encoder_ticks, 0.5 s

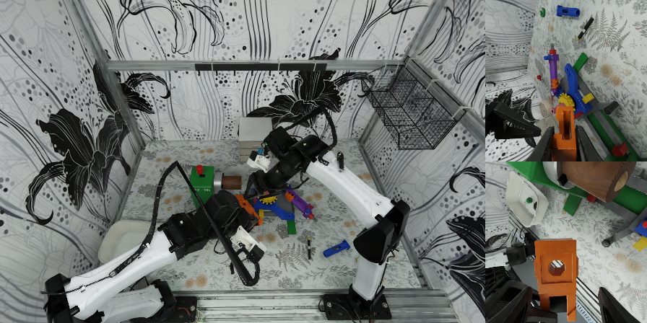R joints 38 107 114 -78 -34 19, 261 17 260, -13 60 -79, 38 -71 -60, 69. L joints -54 63 57 -36 7 89, 183 28 237, 38 -66 -65, -39 52 -76, 20. Camera -125 60 884, 64 -1 -77, -1 -100 0
2480,3271,3344,1159,1664,2261,69,1435,2761,2702,1642,2126,3059,20

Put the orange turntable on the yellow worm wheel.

2480,3271,3353,1169,1644,2260,69,1436,2759,2696,1667,2123,3055,6
